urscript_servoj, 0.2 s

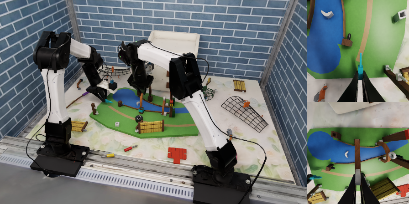R joints 53 135 131 -79 14 65, 324 55 129, 25 -5 -97, -23 -97 -1, 9. L joints 0 109 73 -59 18 106, 318 257 58, -8 -31 -95, -97 25 0, 9. Camera -467 -153 704, 77 15 -62, 20 -98 0
servoj([0.9324, 2.3482, 2.2851, -1.3757, 0.2450, 1.1264]) # right
rq_move(231) # right
servoj([-0.0009, 1.8956, 1.2744, -1.0344, 0.3132, 1.8430]) # left
rq_move(229) # left

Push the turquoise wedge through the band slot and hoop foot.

servoj([0.9349, 2.3595, 2.2842, -1.3753, 0.2527, 1.1262]) # right
rq_move(255) # right
rq_move(255) # left
